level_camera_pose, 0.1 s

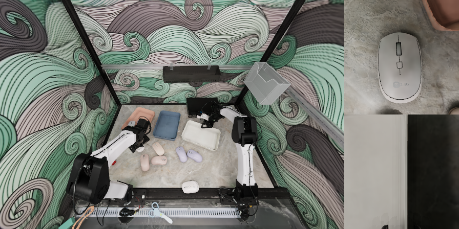R 248 767 528, -51 86 1, 39 22 89, 22. L -224 700 339, -24 94 24, 72 1 70, 81. Camera 796, 0 76 65, 100 0 0
R562692382449586501539522589022 L444675335476594524572501570081

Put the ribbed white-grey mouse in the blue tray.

L440680339475594523569501572082
